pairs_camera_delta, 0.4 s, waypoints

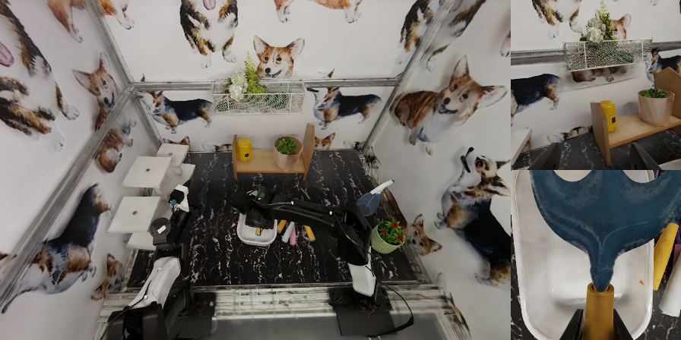R 21 199 815, 5 35 93, 99 13 -10, 22. L -204 57 720, 33 -85 42, 94 30 -12, 56. Camera 872, 0 -64 -76

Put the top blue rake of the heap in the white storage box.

R: position x=-26 y=+10 z=+11 rotation rx=-0.1 ry=+1.5 rz=-0.3 grip=-22 | L: position x=+0 y=+0 z=+0 rotation rx=+0.1 ry=-0.3 rz=+0.1 grip=-1
